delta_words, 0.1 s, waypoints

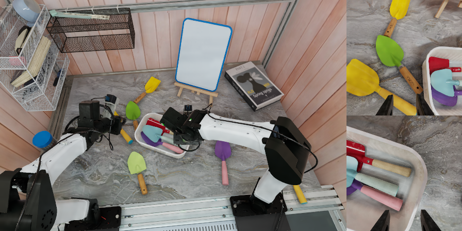R 34 738 378, -2 92 39, 100 3 -3, 35. L -237 716 451, 34 67 66, 93 -14 -34, 28. Camera 846, -2 84 55, 100 2 0

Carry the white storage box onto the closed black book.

R right 12 near 2 tipaway 4 cw 16 tipleft 4 close 4 L right 38 down 12 away 6 tipaway 0 close 1
